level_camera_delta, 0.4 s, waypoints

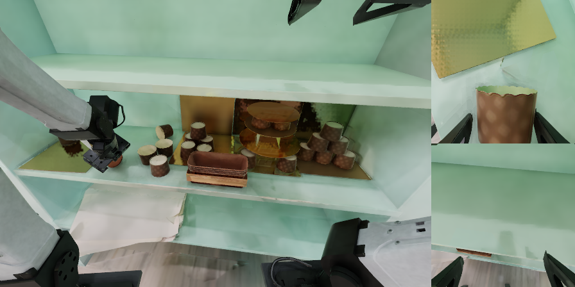R 154 -15 298, -3 55 83, 100 -1 4, 92. L -336 365 446, -38 77 52, 46 -33 83, 65. Camera 402, 1 56 83, 100 -2 0

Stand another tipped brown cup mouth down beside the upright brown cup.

R500500500500500500500 L501504500499501499499
